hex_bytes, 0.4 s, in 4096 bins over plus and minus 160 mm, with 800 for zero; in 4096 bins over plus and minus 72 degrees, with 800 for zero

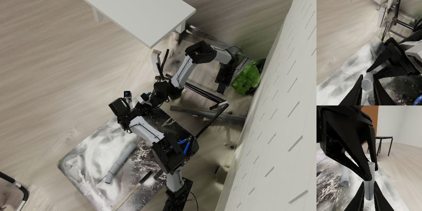R -123 1401 760, -82 7 -56, -56 -1 83, 20. L -135 1366 751, 0 77 64, 100 -2 2, 23. Camera 1506, 0 87 50, 100 0 0

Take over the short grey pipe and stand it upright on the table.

8017F680080C7FC80A77C7FF7FF8088017FF803FFF
